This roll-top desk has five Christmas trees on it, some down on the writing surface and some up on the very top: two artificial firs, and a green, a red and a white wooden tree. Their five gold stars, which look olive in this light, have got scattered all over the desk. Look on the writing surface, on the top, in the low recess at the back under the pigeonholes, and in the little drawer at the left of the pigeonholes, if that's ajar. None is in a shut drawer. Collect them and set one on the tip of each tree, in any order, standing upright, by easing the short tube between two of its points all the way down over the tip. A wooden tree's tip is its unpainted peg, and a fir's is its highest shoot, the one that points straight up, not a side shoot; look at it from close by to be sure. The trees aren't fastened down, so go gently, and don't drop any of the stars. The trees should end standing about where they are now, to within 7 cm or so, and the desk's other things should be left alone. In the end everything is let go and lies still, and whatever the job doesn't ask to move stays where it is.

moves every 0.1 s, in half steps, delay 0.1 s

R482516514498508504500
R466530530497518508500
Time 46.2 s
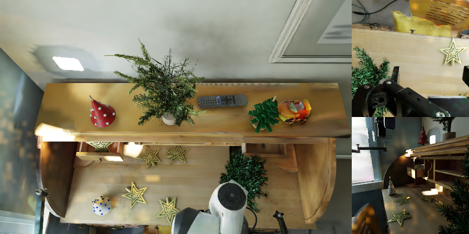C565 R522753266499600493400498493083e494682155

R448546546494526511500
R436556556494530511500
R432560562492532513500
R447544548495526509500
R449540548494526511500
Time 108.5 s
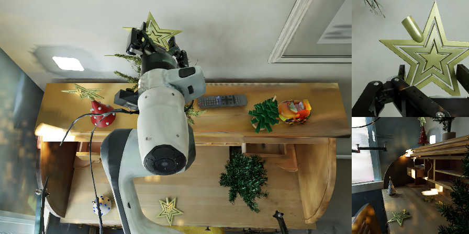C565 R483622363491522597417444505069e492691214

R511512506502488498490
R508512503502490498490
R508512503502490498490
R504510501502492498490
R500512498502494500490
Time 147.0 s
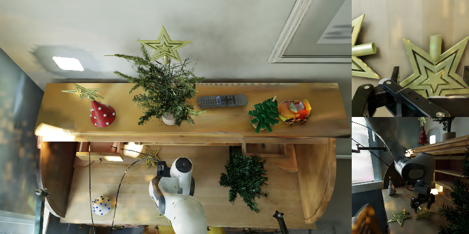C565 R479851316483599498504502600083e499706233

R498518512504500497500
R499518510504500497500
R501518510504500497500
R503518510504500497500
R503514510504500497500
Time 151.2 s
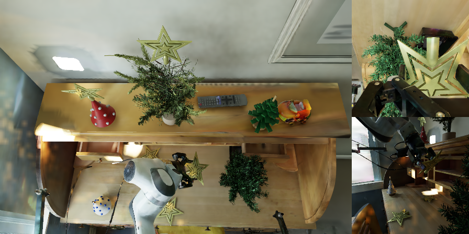C565 R506774315566573519481492598068e491683194

R560374488509488449490
R567382495509488449490
R573386499509488449490
R580394506509488449490
R585398511507490448490
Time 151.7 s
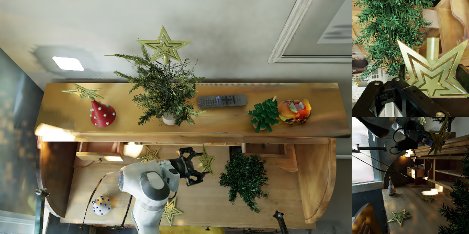C565 R519752317584546529471493595068e492681189

R596406519507490448490
R602412523507490448490
R594428522506490454490
R582442521503492460490
R549466510501496474490
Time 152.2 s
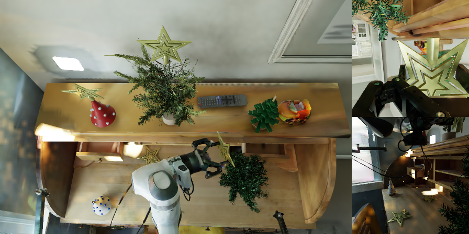C565 R537735323592516536464497593068e494681189

R524486505498496486490
R506498501497498494490
hold
hold
hold
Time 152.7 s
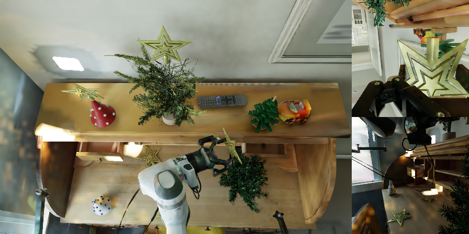C565 R540733324592511537463498593068e494681189

hold
R501500496
hold
hold
hold
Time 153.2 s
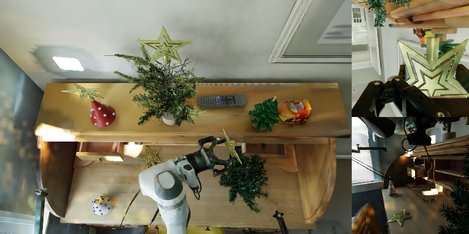C565 R540734324592511537462499593068e494681189

hold
hold
R518494486498494500490
R534490474500488500490
R556488459500480502490
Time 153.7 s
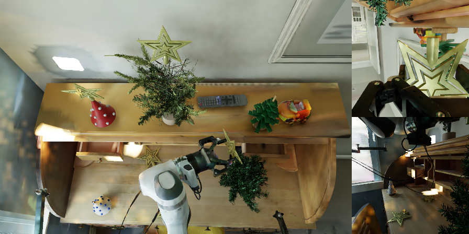C565 R541733324592509538461501592068e495681187

R565488448499476504490
R558492445499478506490
R547496446499480506490
R532500454501482506490
R525504465501484506490
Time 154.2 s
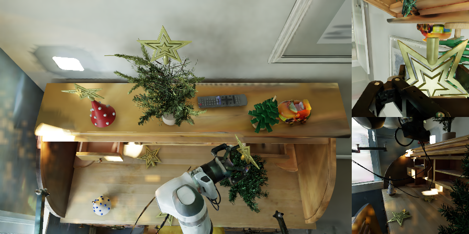C565 R552730316587509548451502587068e498680175

R522506473501486506490
R517510478501488506490
R514514482501490506490
R512516485503492506490
R509516489503492506490
